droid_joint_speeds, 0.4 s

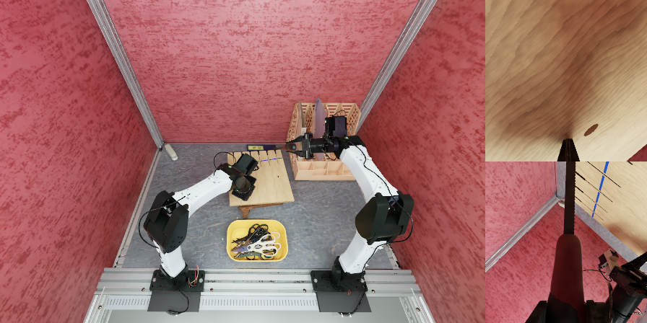R joints 5 103 99 -42 -54 91, 431 -127 304, 33 84 -43, -72 -6 -69, 29. L joints -38 102 81 -45 4 -96, 323 28 134, 27 -32 -91, 77 -49 40, 0. Camera -121 62 885, 63 0 -77, 0 -100 0

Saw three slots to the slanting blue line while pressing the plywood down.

[0.00, 0.12, 0.40, -0.48, 0.00, 0.00, 1.00, 0.01, 0.00, 0.00, 0.00, 0.01, 0.02, 1.00]
